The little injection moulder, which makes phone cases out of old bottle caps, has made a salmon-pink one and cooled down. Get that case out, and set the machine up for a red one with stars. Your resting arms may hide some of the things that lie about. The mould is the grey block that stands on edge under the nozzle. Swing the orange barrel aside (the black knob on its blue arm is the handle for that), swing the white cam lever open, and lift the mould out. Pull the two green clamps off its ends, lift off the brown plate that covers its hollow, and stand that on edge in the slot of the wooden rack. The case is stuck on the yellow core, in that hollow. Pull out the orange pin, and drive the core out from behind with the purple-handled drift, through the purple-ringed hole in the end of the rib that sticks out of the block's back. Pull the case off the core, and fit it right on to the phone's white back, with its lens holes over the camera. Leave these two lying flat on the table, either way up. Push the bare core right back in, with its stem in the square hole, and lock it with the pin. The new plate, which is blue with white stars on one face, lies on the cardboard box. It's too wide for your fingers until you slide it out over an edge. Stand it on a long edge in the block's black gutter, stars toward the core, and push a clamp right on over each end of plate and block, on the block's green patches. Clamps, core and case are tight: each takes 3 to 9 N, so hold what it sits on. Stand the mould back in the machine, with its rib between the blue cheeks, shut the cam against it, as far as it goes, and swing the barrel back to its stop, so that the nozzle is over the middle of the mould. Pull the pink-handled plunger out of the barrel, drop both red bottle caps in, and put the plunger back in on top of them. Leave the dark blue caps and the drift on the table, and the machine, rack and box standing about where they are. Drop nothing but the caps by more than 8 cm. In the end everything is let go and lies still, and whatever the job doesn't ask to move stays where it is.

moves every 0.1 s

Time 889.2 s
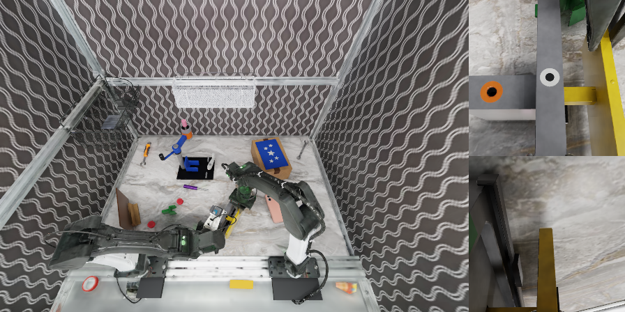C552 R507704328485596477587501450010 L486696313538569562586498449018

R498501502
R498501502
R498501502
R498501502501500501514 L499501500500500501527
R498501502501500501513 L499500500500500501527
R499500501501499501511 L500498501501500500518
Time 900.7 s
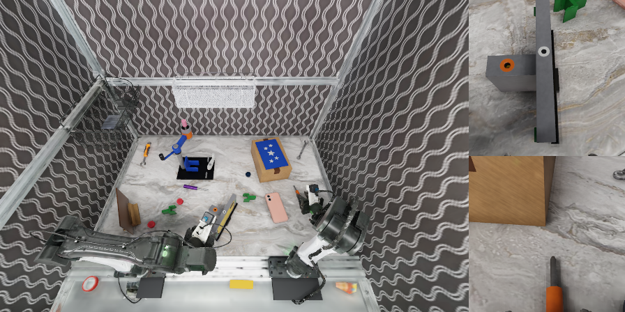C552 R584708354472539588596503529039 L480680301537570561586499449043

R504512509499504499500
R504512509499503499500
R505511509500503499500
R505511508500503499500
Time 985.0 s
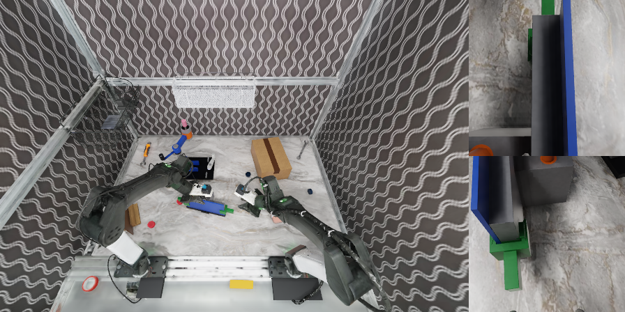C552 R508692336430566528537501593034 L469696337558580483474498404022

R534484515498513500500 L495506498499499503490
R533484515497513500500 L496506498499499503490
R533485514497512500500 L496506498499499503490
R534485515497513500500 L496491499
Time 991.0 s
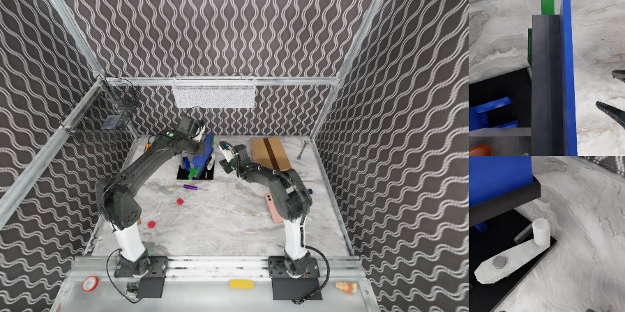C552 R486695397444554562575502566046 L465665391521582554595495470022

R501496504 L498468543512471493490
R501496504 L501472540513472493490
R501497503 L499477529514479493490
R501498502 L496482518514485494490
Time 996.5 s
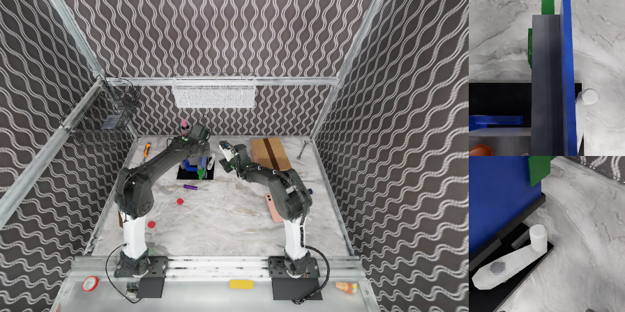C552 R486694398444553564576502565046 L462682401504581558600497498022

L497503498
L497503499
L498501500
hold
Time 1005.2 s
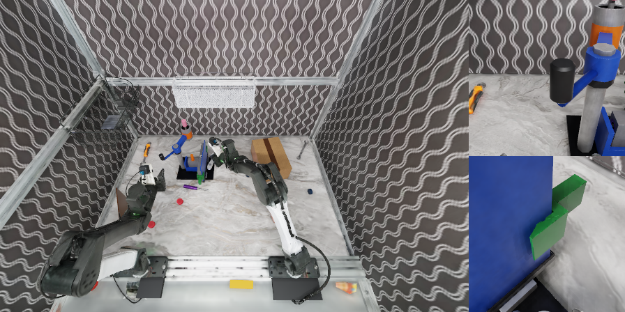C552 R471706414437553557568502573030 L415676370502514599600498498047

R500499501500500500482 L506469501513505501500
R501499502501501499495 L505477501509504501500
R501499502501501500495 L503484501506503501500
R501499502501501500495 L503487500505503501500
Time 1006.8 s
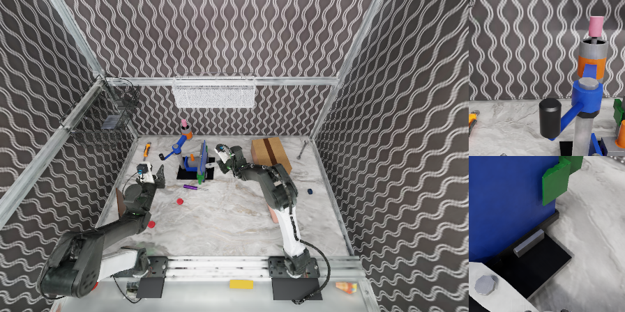C552 R479706404436552557567501574018 L417668370507502600600499493047

R504532464485497494500
R503533466485497494500
R504538462483496493500
R504543459481496492500
R504546457479495492500
R504549455478495491500
R504551453478495491500
R504553452477495491500
R504555450476494491500
R504555450476494491500
R504555450476494491500
R504555450476494491500
R504555450476494491500
R504555450476494491500
R504555450476494491500
R504555450476494491500
R504555450476494491500
R504555450476494491500
R504555450476494491500
R504555450476494491500
R504555450476494491500
R504555450476494491500
R500500500500500500500
hold
R500502498
R499503498
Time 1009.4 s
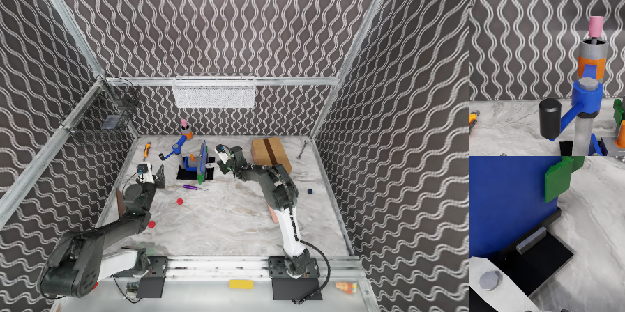C552 R479706403436552557567501574018 L417668370507502600600499493047

R500503498499500500537
R500503498499500500537
R500503497499500500522
R500502497
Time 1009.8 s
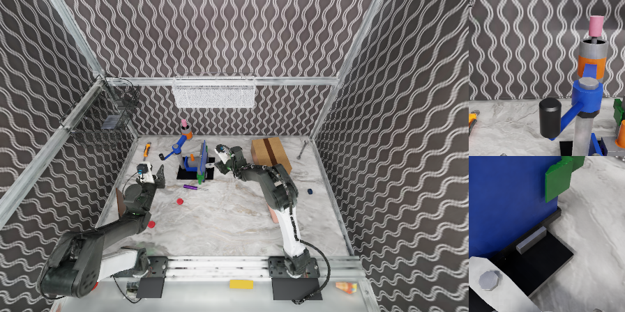C552 R479706403436552557567501574054 L417668370507502600600499493047

R500502498
R500502498
R509494489498500499500
R518486481
R525476473498501499500
R527457474
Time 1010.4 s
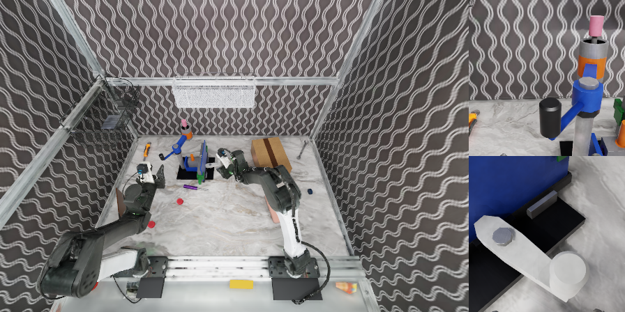C552 R483709395438558553567504574054 L417668370507502600600499493047

R517453486504500502500
R512463496505500502500
R507482499
R506493497
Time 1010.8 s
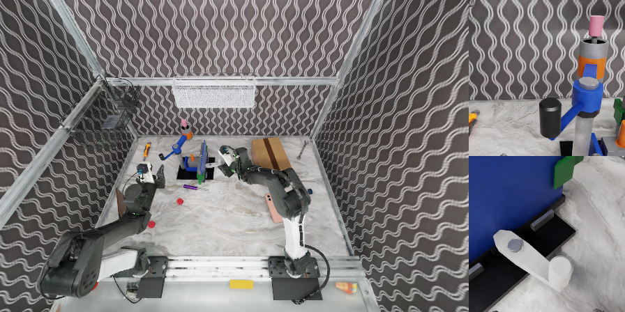C552 R485700394437555556567502574054 L417668370507502600600499493047

R506493498
R506492498
R505491498
R503490500
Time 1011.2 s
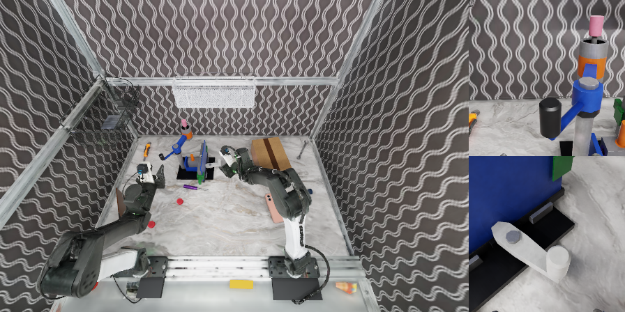C552 R486701393438556555567503574054 L417668370507502600600499493047

R500490500
R499493501
R499498500
hold
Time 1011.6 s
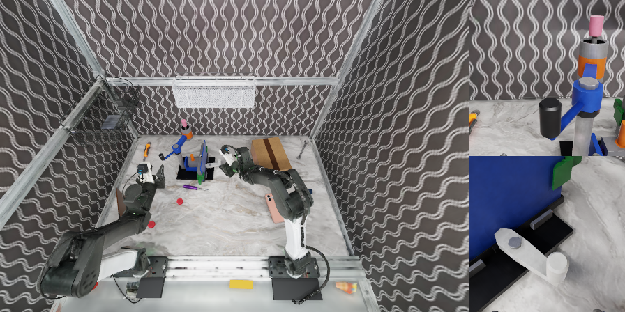C552 R486698393437554555567502574054 L417668370507502600600499493047

hold
R493508502500501502492 L501498515501500500500
R487515503500501504492 L501496530502500500500
R486516503500501504495 L501496530
R489522507500503503500 L501500525
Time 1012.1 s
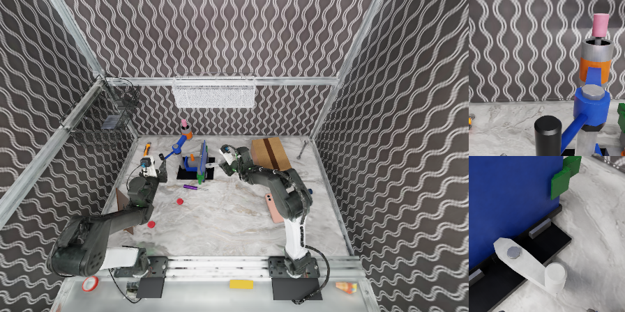C552 R485697394436551557567502574046 L418668378507503600600500493047

R490526508500504502500 L500502519502500500500
R491526510501504503500 L500504521
R491524512502505504500 L499502521
R489518515504505505500 L499499514
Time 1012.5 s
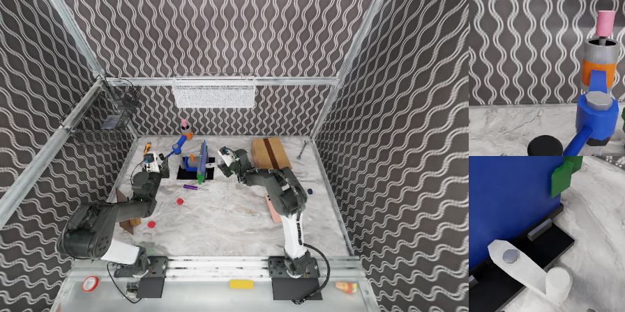C552 R483702396436549559568502573046 L419670384507504600600500493047

R486512518506504506500 L498498507
R489508516506503505500 L498498502
R493504516506503505500 L498499501
R493504516506503505500 L498499501
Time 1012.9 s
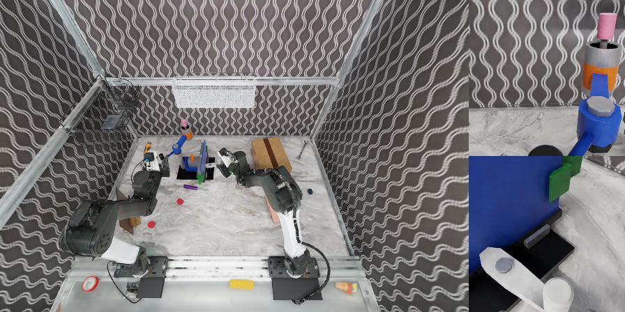C552 R481703399434544561569501573046 L419669385507503600600499493047

R491508517505503506500 L498500501
R492511514503503504500 L498500501501500500466
R494511511502503503500 L499501500500501500466
R495506508501503503500 L500500500500501500481
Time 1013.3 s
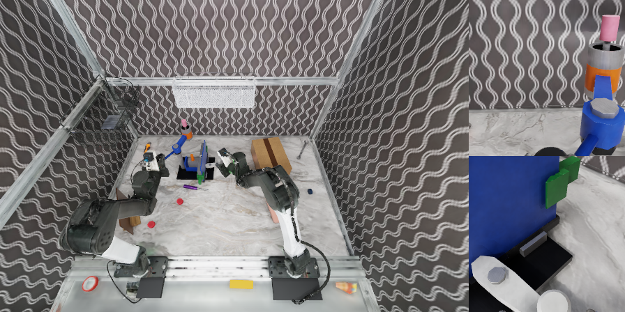C552 R480705401434541563569501572046 L418669386506502600600499494020

R496504508502503503500 L501500500500501500494
R496506508501503502500 L501500500500500500494
R496507507 L500500500500500500494
R497508505 L500500500500500500504
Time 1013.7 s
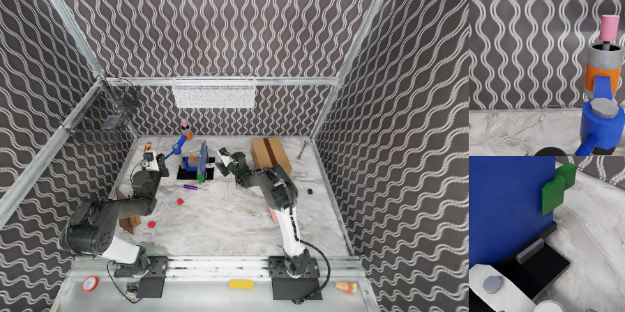C552 R480704402434539564570501572046 L418669386507502600600500493020

R497505502
R498501502
R499498502
R500498501500500500466
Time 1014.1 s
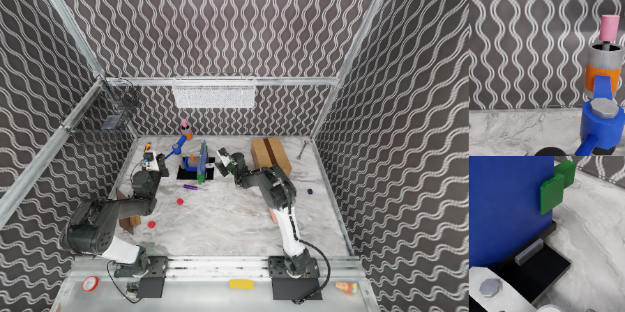C552 R479706403434538565571501571046 L418669386507502600600500493020

R500500500500500500466
R501502499499500500482
R501502499499499500495
R500501499499499500495
R500502499499500500495
R499510492496498499505
R497517484493496498500
R496525477490494497500
R495532471488493496500
R494538465485492495500
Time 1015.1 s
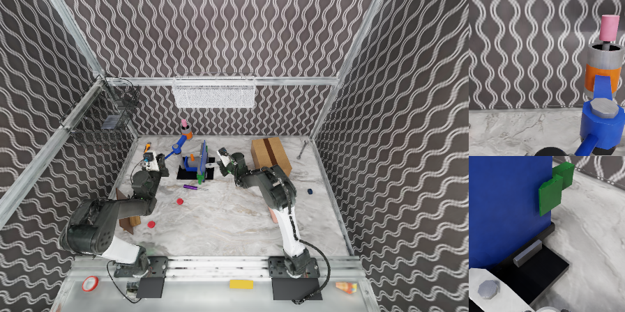C552 R479705403435538565571501570018 L418669386507502600600500493020

R492545459483490494500
R493544459483491494500
R493544460483491494500
R493544460482491494500
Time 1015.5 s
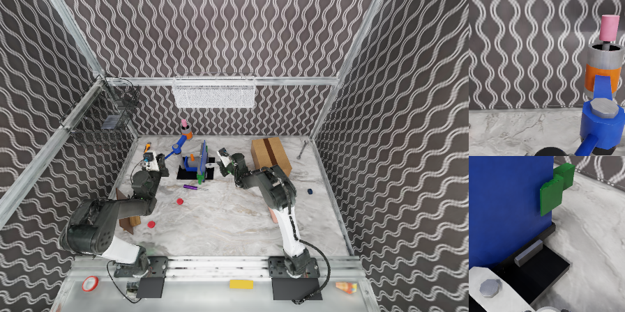C552 R479705402434537566571501570018 L418669386507502600600500493020

R493544461482491494500
R493544461482491493500
R493544461482491493500
R493544461482491493500
R493544461482491494500
R494534468486492495500
R495523476490494497500
R494523475490494497537
R494523475490494497537
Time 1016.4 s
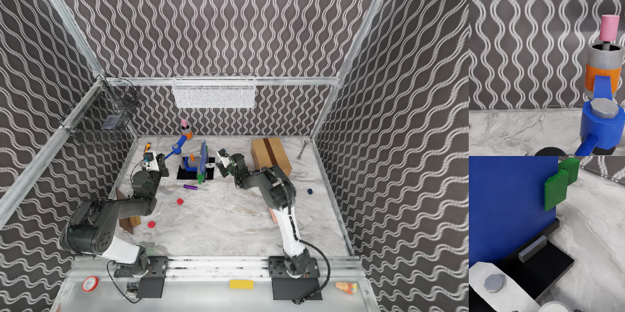C552 R478707401433539564570502572043 L418669386507502600600500493020

R495520478491494497522
R499513486494496498500
R502510490495498498500
R502509491496498498500
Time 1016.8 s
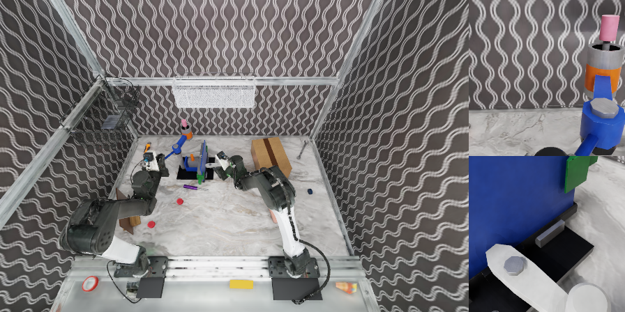C552 R477710398432542560568504573054 L418669386507502600600500493020

R510496490498500499500
R515483490501501500500
R517471493504502501500
R510461502508502503500
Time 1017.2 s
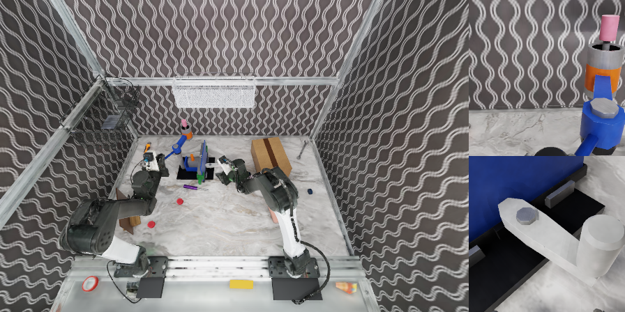C552 R481713391433548557568507573054 L418669386507502600600500493020

R509456508510503504500
R511462508509503503500
R512466506509503502500
R510467507509503502500
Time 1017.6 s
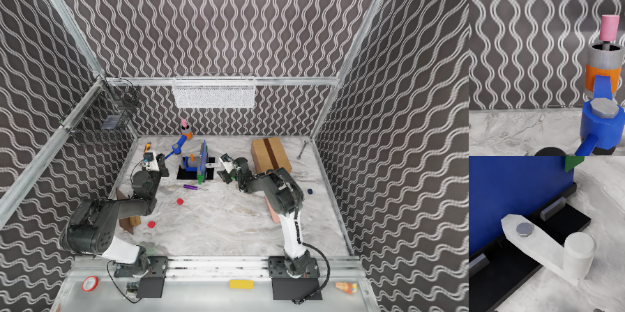C552 R483708391433546559569506573054 L418669386507502600600500493020

R509467507509503502500
R508468507509503502500
R509469508509503502500
R509469508509503502500
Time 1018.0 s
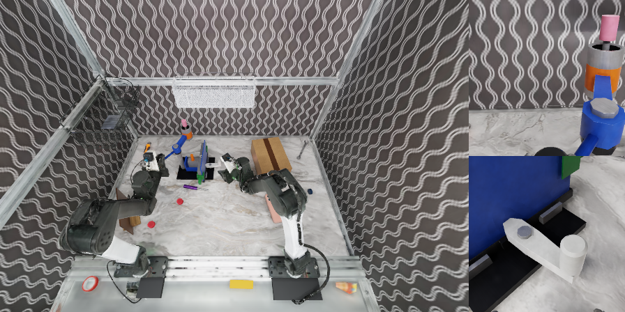C552 R485705390434545560569506572054 L418669386507502600600500493020

R509470509509503502500
R507472509509503502500
R505474509508502502500
R503475509508502502500
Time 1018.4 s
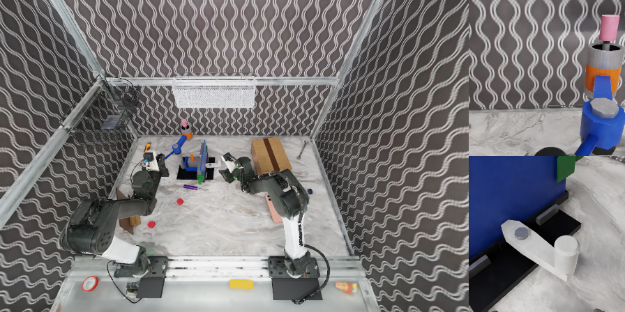C552 R486704390434544561569506572054 L418669386507502600600500493020

R503476509508502502500
R503476509508502502500
R503476509508502502500
R503477509508502502500
R502483508506502501500
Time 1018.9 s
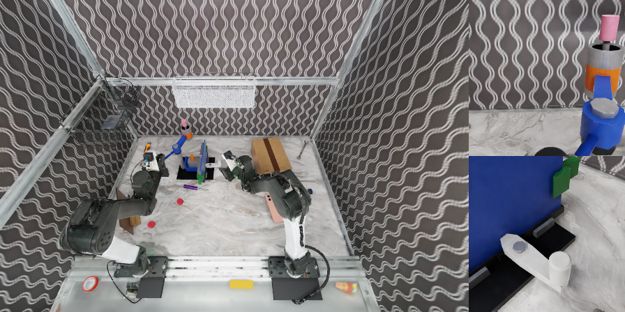C552 R486699391433540563570504572054 L418669386507502600600500493020

R502492505504501500500
R501498503
R501500502
hold
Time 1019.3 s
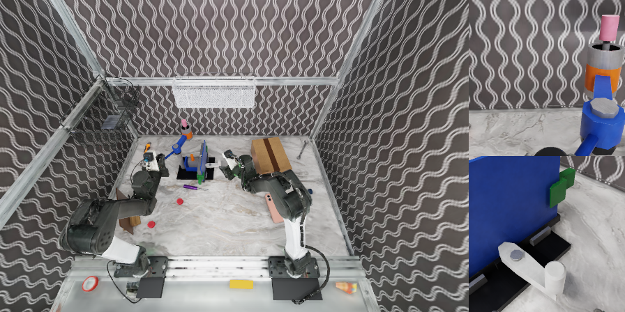C552 R487697392434538564570502571054 L418669386507502600600500493020

hold
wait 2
R489509507500501502492
R479518514500502503492
R478520515500502503495
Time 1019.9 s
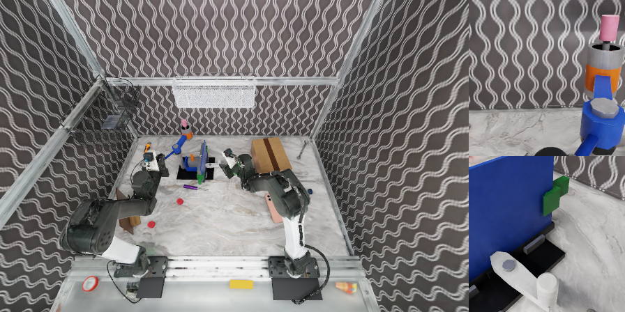C552 R485697395434536566571500570047 L418669386507502600600500493020

R483523514500503503500
R489520512501503502500
R488516516502504503500
R485517517502503503500
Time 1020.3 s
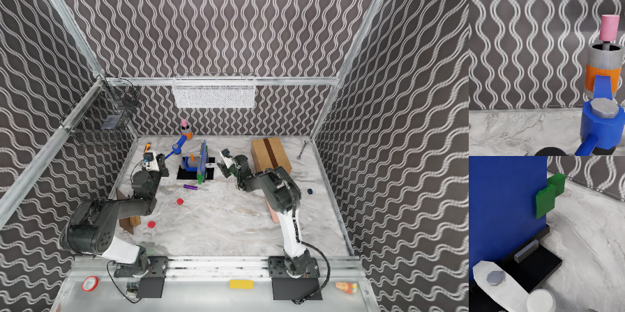C552 R483701400436533569573499568046 L418669386507502600600500493020

R486517510500502503500
R489515503
R492512499
R494510499
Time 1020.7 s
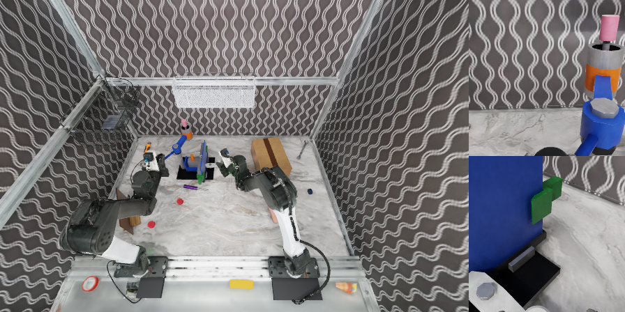C552 R481703402437532571574499567046 L418669386507502600600500493020

R494511499
R493511499
R494511498497500501466
R496508498498500500466
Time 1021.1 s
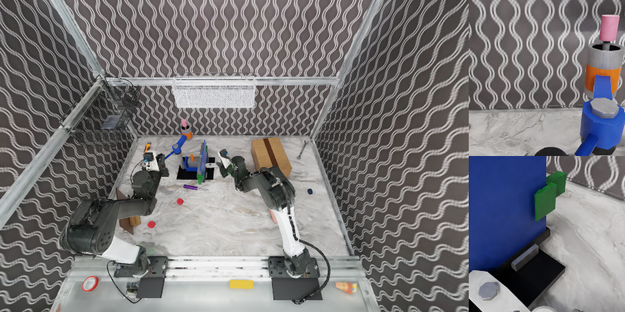C552 R480705402437532570574501567024 L418669386507502600600500493020

R499504499499500500482
R501502500500500500495
R500502500500499500495
R500502500500499500495
R497509493497497499505 L500508499497500500500
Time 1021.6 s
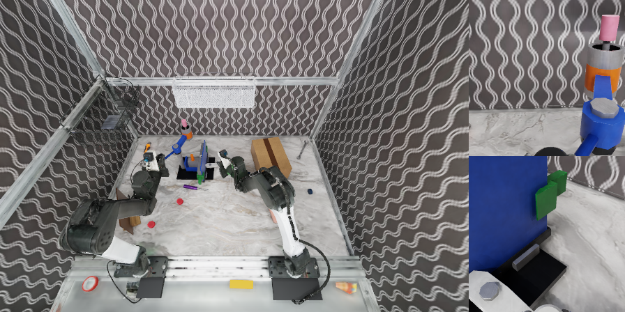C552 R480705402437532571575501567018 L418669386507502600600500493020

R495515487494495498500 L500515499495500500500
R495515487494495498500 L500515499494500500500
R493520483493494498500 L500519498493500500500
R491523479491493497500 L500523498491500500500
R490526476490492497500 L500526498490500501500
R490527475490492497500 L500527498490500501500
R489529473489491497500 L500526498490500501500
R488531471488490496500 L500526497490500501500
R487533469488490496500 L500526498490500501500
R487535467487489496500 L500526498490500501500
R486537465486488496500 L500526498490500501500
R486538465486488496500 L500526498490500501500
R486537465486488496500 L500526498490500500500
R486537465486488496500 L500526498491500501500
R486537465486488496500 L500525498491500501500
R486537465486488496500 L500525497491500501500
R486537465486488496500 L501525497490501501500
R485538465486488496500 L501525497490501501500
R486537465486488496500 L501525497490501500500
R486537465486488496500 L501525497490501500500
R486537465486488496500 L501525497490501501500
R486537465486488496500 L501525497490501501500
R486537465486488496500 L501525497490501501500
R485538465486488496500 L501525497490501500500
R485537464486488496500 L501525497490501500500
R485538463486488496500 L501525497490501501500
R485537463486487496500 L501525497490501501500
R485537462486487496500 L501525497490501500500
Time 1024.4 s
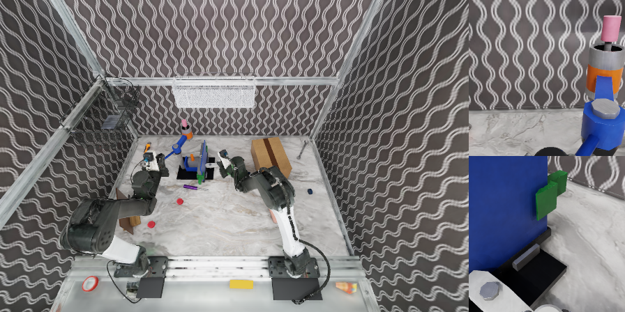C552 R480705402437532571575501567018 L418669386506501600600500494020

R485538462485487496500 L501525497490501501500
R485537462485487496500 L501525497490501501500
R485537462485487496500 L501525497490501501500
R485537462485487496500 L501525497490501501500
R485537462485487496500 L501524497491501500500
R485537462485487496500 L501524497491501500500
R485538462485487496500 L501524497491501500500
R485537462485487496500 L501525497490501501500
R485537462485487496500 L501525497490501501500
R485538462485487496500 L501525497490501500500
R485538462485487496500 L501524497491501500500
R485538462485487496500 L501524497491501500500
R485535461485487496500 L501524497491501500500
R485533460486487496500 L501525497490501501500
R485531459486487496500 L501525497490501501500
R485528459486487496500 L501525497490501500500
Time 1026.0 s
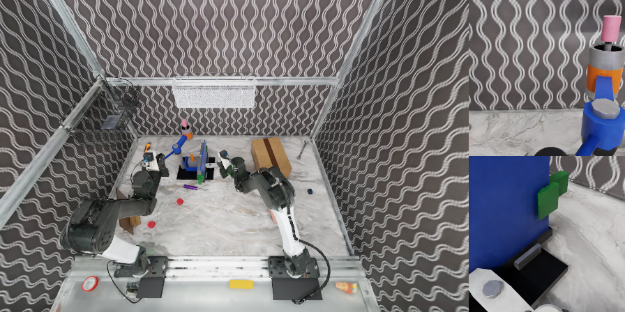C552 R480705401436531570574501567018 L418669386506501600600500494020

R485529460486487496500 L501524497491501500500
R485529461486487495500 L501524497491501500500
R485529462486487495500 L501524497491501500500
R485529462486487495500 L501525497490501501500
R485529462486487495500 L501525497490501501500
R485529462486487495500 L501525497490501501500
R485529462486487495500 L501524497491501500500
R485529462486487495500 L501524497491501500500
R485529462486487495500 L501524497491501500500
R485529462486487495500 L501525497490501501500
R485527460486487495500 L501525497490501501500
R485525459486487495500 L501525497490501501500
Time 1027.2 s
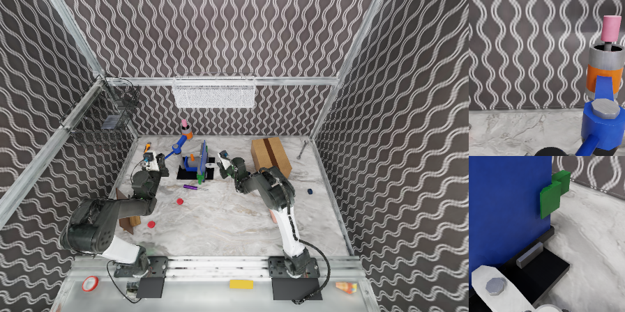C552 R480705401436531570574501567018 L418669386506501600600500494020

R485525459486487495500 L501524497491501500500
R485526460486487496500 L501524497491501500500
R485526460486487496500 L501524497491501500500
R485526460486487496500 L501525497490500501500
R488520469489490497500 L501517498493501500500
R492515478492493498500 L502510498496501500500
R493511484495495499500 L504504499498502500500
R495508491497497499500 L505499499500502500500
R495508490497497499537 L496492506503502500500
R495507490497497499537 L487486514505501500500
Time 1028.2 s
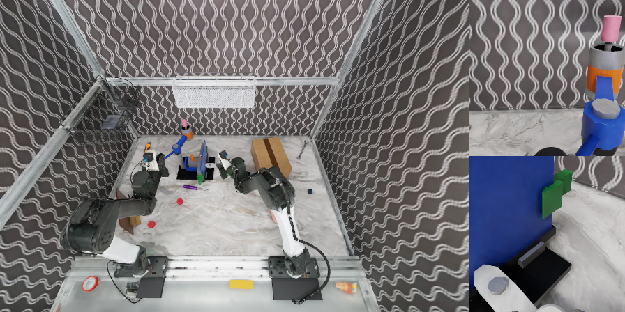C552 R479705400435531570574501568043 L417669386507501600600500493020

R507498487498499499522 L483486519505501500500
R521489486499502499500 L484486521504501500500
R532480484500505500500 L488487518504501500500
R522457481503503502500 L489489520503500500500
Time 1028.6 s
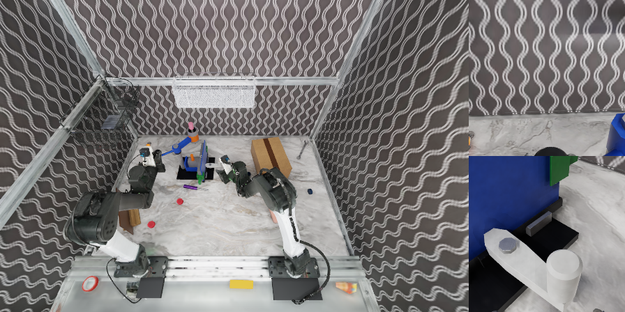C552 R483708394436536568574503567054 L413669392508501600600500492020

R511440482505501503500 L489492524502499500500
R503447485505499503500 L491493520
R497455488503500502500 L494493518
R491465489 L495493517
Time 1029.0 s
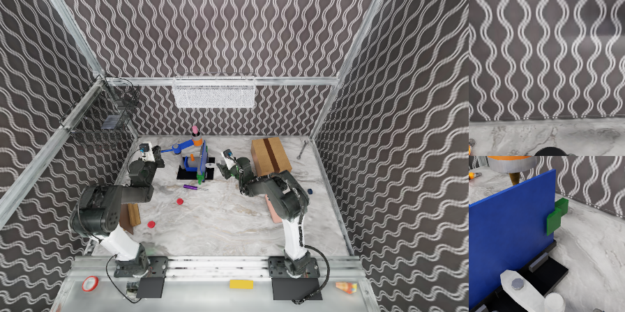C552 R483692392435528571574501567054 L410669399507501600600500493020

R486465488499501500500 L495493519
R490466492 L496493515
R490455497503502502500 L499493514
R490451499503502502500 L502493515
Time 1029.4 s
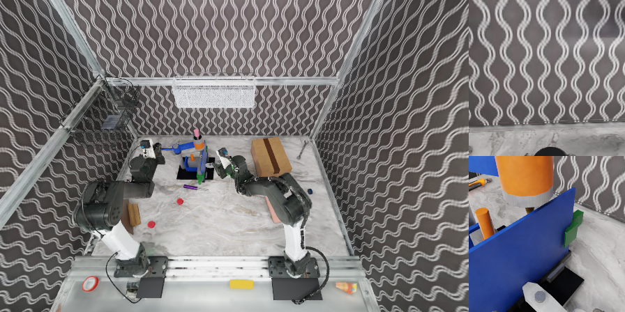C552 R478685390435528570574502568054 L410669403508501600600500492020

R487446498503502502500 L504493519
R490453496503502501500 L504493515
R491453495503502501500 L502495511
R491454495502503501500 L502497507501499500500
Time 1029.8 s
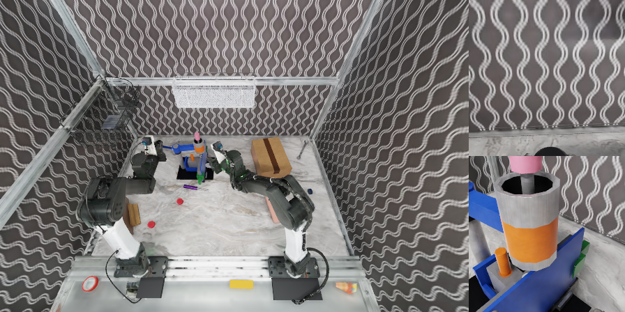C552 R473674391434525571574501567054 L411669407508501600600500492020

R488449495502503502500 L502498507
R492455495503502502500 L502498506
R493452494503502502500 L502498505500499500500
R494451495503502502500 L502498504
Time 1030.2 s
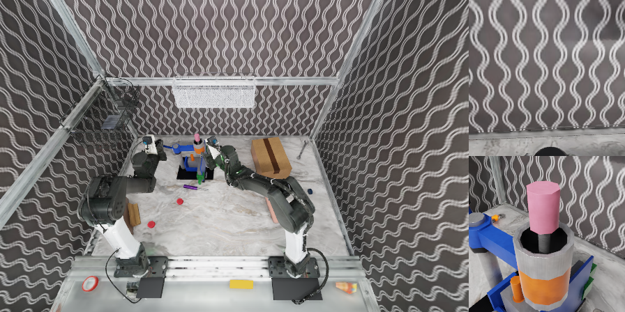C552 R468666390434523572574501567054 L411669408509501600600500491020

R490446494504502502500 L503498503
R492449493504502502500 L503497503500500500500
R499462493503502502500 L503497503
R506475494 L503497503
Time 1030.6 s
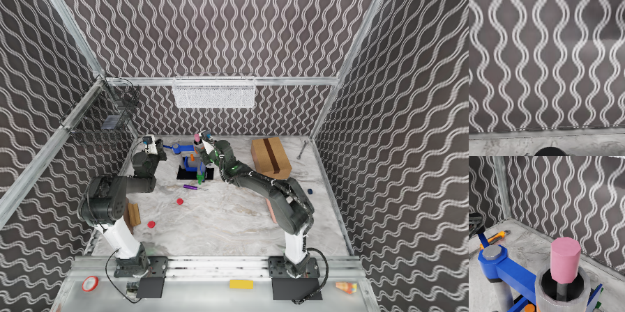C552 R463656390434519573574501567054 L411669409509501600600500491020

R509482495 L503498503
R508481495 L502498503
R508480495 L502498502501500500536
R507481496 L502497501501500500536
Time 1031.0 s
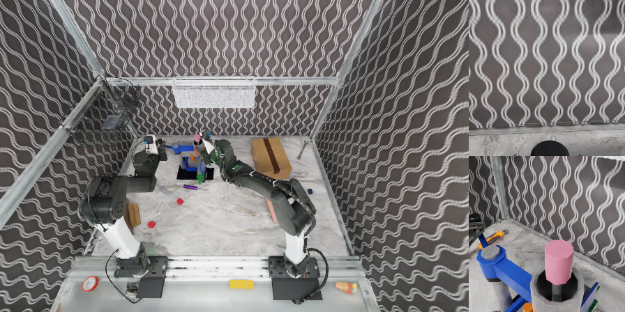C552 R464655390435520573575501566054 L412671409509504600600500491033

R504487497 L501493500503500500522
R502497499 L502485500505500500500
R500505500 L502485500505500500500
R499506501 L502485500505500500500
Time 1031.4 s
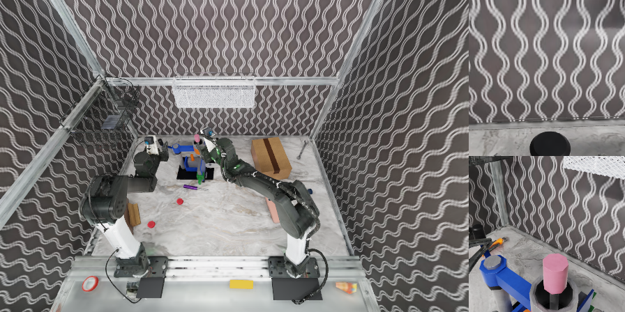C552 R465650389435517574575501566054 L412673409508506600600499492054

R499505501 L499484490505500500500
R499505501 L496484482505499500500
R499504501 L494483476504499500500
R499504501 L494481481505499500500
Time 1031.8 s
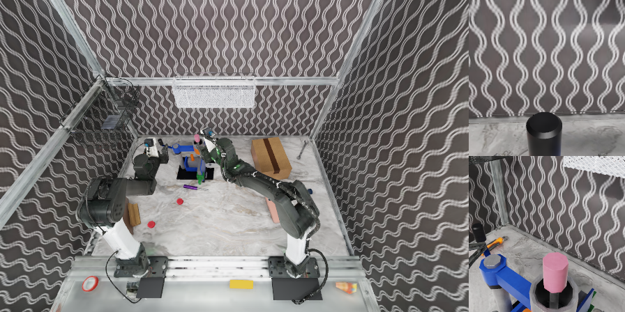C552 R465650389435518574575501566054 L412672405508506599600499492054

R499504501 L494480484506499500500
R499504501 L495484485505499500500
R499504501 L495488484504499500500
R499504501 L495485485505499500500
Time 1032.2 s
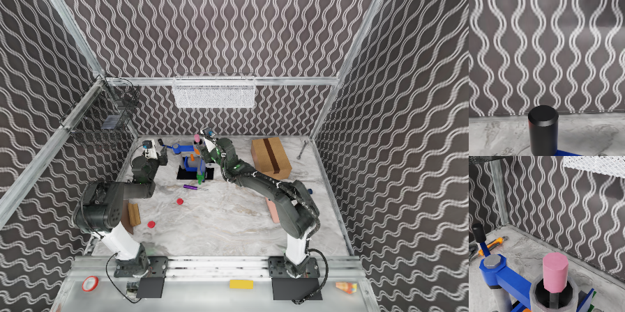C552 R465650389435518574575501566054 L412671402508506599600499492054

R499504501 L494483486505499500500
R499504501 L494484486505498500500
R499503501 L494484486505498500500
R499503501 L494487488504498500500
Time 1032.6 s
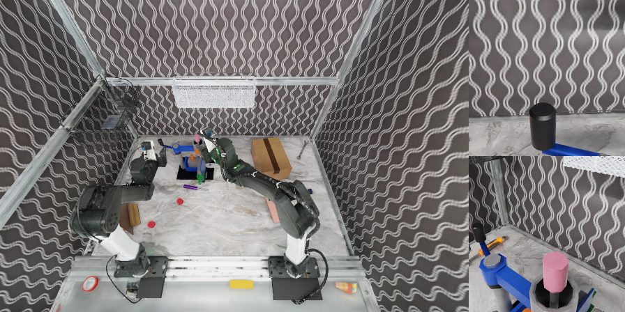C552 R465650389435518574575501566054 L412670399508505600600499492054

R499503500 L494488491504499500500
L494489493504499500500
L494490494504499500500
L494490494504498500500
